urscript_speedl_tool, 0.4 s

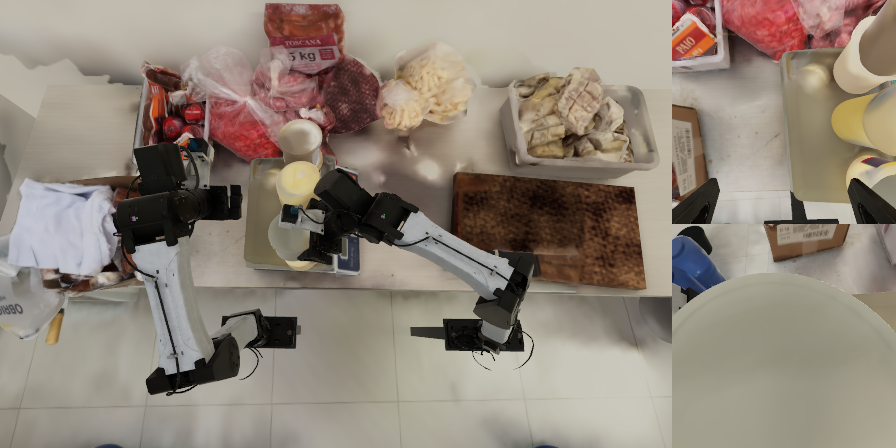R -77 709 192, -70 71 -9, 1 13 99, 93. L -257 635 263, 2 88 48, 100 1 -5, 95. Camera 954, -1 95 30, 100 1 0

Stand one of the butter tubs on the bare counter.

speedl(in_tool([-0.001, 0.000, -0.001, 0.00, 0.00, 0.00]), a=5) # right
rq_move(45) # right
speedl(in_tool([0.000, 0.000, 0.000, 0.00, 0.00, 0.00]), a=5) # left
rq_move(0) # left
